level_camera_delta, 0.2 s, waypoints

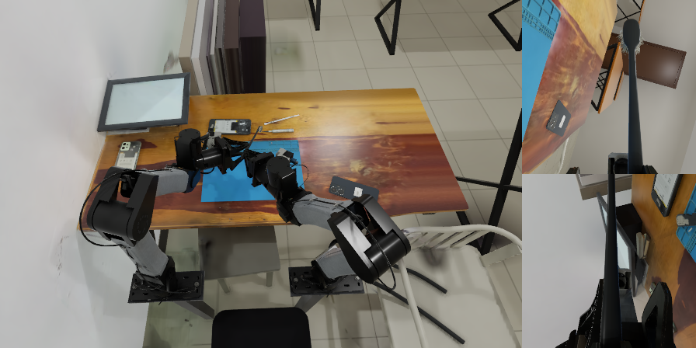R -48 707 502, -56 18 81, -7 96 -26, 12. L -57 729 536, 87 22 44, 9 -95 29, 36. Camera 890, -1 85 52, 100 1 0

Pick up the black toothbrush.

R500499500500499500493 L503489511504497500500
